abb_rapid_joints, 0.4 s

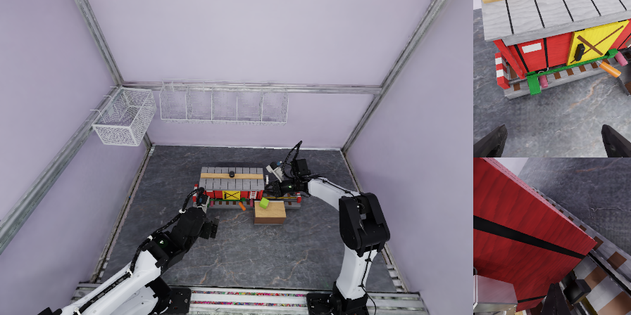R joints 14 116 76 -21 -54 -6, 403 -66 96, 10 85 -51, 61 -46 -65, 0. L joints -37 52 33 -22 -17 -14, 256 169 148, 74 -20 -64, -27 -96 0, 89. Camera -51 50 859, 64 1 -77, 3 -100 1
T_ROB_R: MoveAbsJ [13.8,115.6,76.0,-20.9,-54.0,-6.5], vmax, fine, tool0;
T_ROB_R: g_MoveTo 0.0;
T_ROB_L: MoveAbsJ [-36.8,51.9,32.6,-22.3,-16.7,-14.3], vmax, fine, tool0;
T_ROB_L: g_MoveTo 89.2;

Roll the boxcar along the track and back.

T_ROB_R: MoveAbsJ [16.8,114.3,75.6,-14.3,-52.1,-1.4], vmax, fine, tool0;
T_ROB_L: MoveAbsJ [-36.8,51.9,32.6,-22.3,-16.6,-14.3], vmax, fine, tool0;
T_ROB_L: g_MoveTo 89.8;
